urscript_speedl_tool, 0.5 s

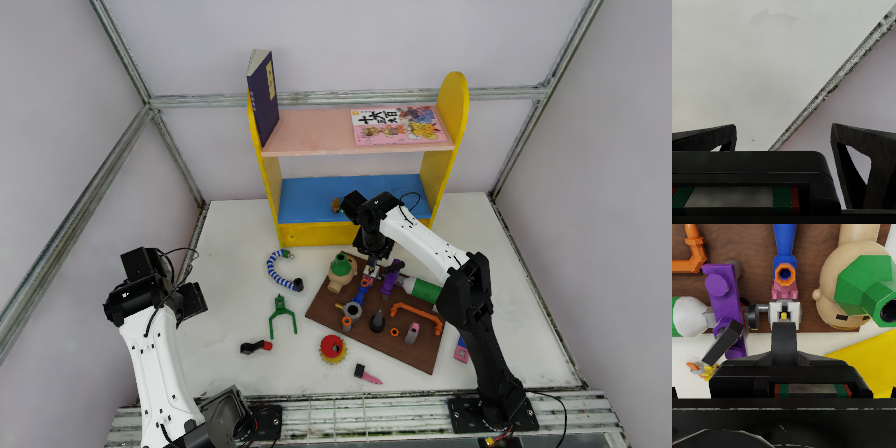R 99 738 513, 10 97 23, -90 -1 43, 22. L -363 659 305, -23 91 34, -86 -3 -50, 70. Camera 877, -1 76 65, 100 2 0

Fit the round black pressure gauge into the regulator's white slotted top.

speedl(in_tool([0.007, 0.001, 0.017, -0.01, 0.00, 0.01]), a=5) # right
rq_move(227) # right
speedl(in_tool([0.000, 0.000, 0.000, 0.00, 0.00, 0.00]), a=5) # left
rq_move(62) # left
